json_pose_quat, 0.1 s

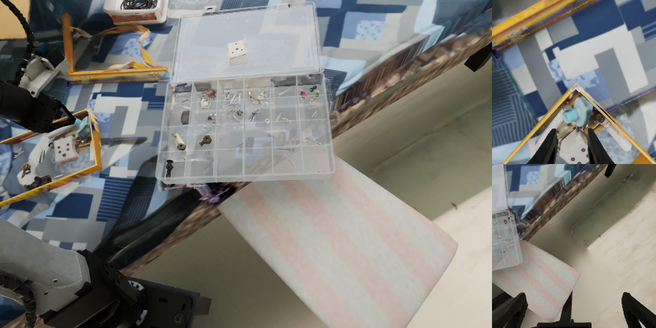R 278 -273 325, 47 0 -88, -1 -100 -1, 93. L 296 465 65, 34 -7 -94, -25 -97 -2, 32. Camera 54 -6 559, 37 17 -91, 20 -97 -10
{"right": {"position": [0.278, -0.273, 0.325], "rotation": [0.003, -0.970, 0.004, -0.243], "gripper": 0.093}, "left": {"position": [0.296, 0.465, 0.065], "rotation": [0.014, 0.976, -0.127, 0.176], "gripper": 0.032}}

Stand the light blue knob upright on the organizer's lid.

{"left": {"position": [0.300, 0.459, 0.065], "rotation": [0.032, 0.973, -0.138, 0.181], "gripper": 0.031}}
